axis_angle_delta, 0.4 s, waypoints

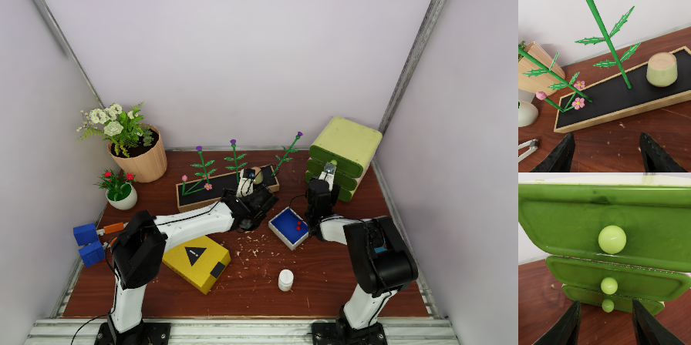R 456 -293 138, 88 -37 -30, -39 -92 0, 50. L 398 28 152, 82 33 -46, 11 -90 -43, 65. Camera -113 -69 877, 64 2 -77, 0 -100 -2

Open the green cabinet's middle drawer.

right position: 0.8 -0.4 -0.8; rotation: -0.01 0.12 -0.99 11.6; gripper: 4.4
left position: -1.6 8.4 0.2; rotation: 0.58 0.81 -0.13 19.1; gripper: 6.6
